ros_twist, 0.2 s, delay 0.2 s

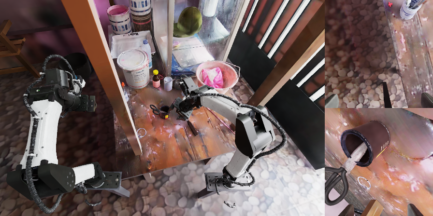R 309 -55 114, 8 50 -86, -46 -75 -48, 59. L 275 358 241, 47 2 -88, 1 -100 -2, 93. Camera -129 -5 826, 56 1 -83, 1 -100 -1

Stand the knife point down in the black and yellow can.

right_twist: {linear: {x: -0.027, y: -0.062, z: -0.021}, angular: {x: -0.23, y: -0.62, z: 0.34}}
right_gripper: {position: 0.058}
left_twist: {linear: {x: 0.000, y: 0.000, z: 0.000}, angular: {x: 0.00, y: 0.00, z: 0.00}}
left_gripper: {position: 0.094}
